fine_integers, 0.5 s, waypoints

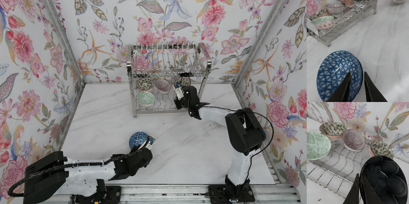R 494 -95 135, 82 26 -51, 41 -89 20, 7. L 196 88 77, 75 -32 -58, -53 -81 -24, 31. Camera -168 60 870, 65 -1 -76, -1 -100 0
49394,-9475,13485,-25996,-7274,-15357,656,19647,8750,7670,25792,-9499,14192,3098

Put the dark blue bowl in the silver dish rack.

49104,-9952,11191,-26342,-7359,-14807,0,19470,8137,7883,25359,-9550,14094,3156
